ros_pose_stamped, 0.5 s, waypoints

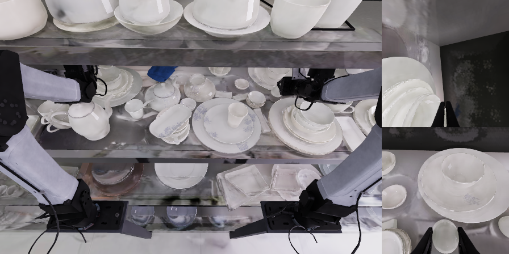R 482 -370 98, 83 4 -56, 5 -100 -1, 33. L 479 427 159, 81 50 -29, 39 -10 91, 4. Camera -77 21 566, 58 -1 -81, 0 -100 1
right_pose: {position: {x: 0.4818, y: -0.3698, z: 0.0979}, orientation: {x: -0.882, y: -0.019, z: -0.470, w: 0.014}}
right_gripper: {position: 0.0331}
left_pose: {position: {x: 0.4791, y: 0.4272, z: 0.1590}, orientation: {x: 0.492, y: 0.636, z: 0.556, w: 0.210}}
left_gripper: {position: 0.0038}

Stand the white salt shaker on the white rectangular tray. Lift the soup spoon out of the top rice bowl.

right_pose: {position: {x: 0.4919, y: -0.3757, z: 0.1222}, orientation: {x: -0.853, y: -0.008, z: -0.522, w: -0.012}}
right_gripper: {position: 0.0261}
left_pose: {position: {x: 0.4823, y: 0.4214, z: 0.1789}, orientation: {x: 0.478, y: 0.600, z: 0.602, w: 0.223}}
left_gripper: {position: 0.0000}
